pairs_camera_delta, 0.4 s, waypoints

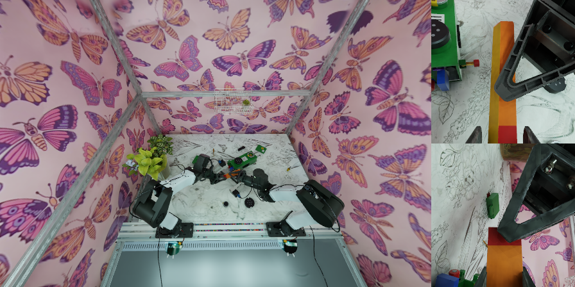R 95 195 825, -84 -18 51, -24 -72 -65, 29. L 49 202 824, 83 27 49, 26 59 -76, 37. Camera 889, 0 -65 -76

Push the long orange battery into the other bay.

R: position x=+0 y=+0 z=+0 rotation rx=+0.1 ry=+0.0 rz=+0.2 grip=-29 | L: position x=+0 y=+0 z=+0 rotation rx=-0.1 ry=+0.1 rz=+0.0 grip=-37
